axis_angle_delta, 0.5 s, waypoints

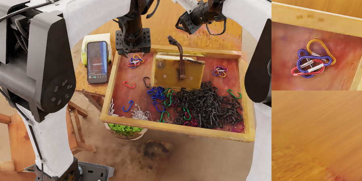R 559 -39 52, 36 52 -77, 81 -58 -1, 22. L 400 103 67, 7 2 -100, 18 -98 -1, 52. Camera 62 7 558, 38 14 -91, 16 -98 -8

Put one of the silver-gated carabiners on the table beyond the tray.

right position: 1.7 2.5 -1.4; rotation: 0.52 0.58 -0.62 0.5; gripper: 2.1
left rotation: 0.15 0.98 0.16 0.1; gripper: 5.2
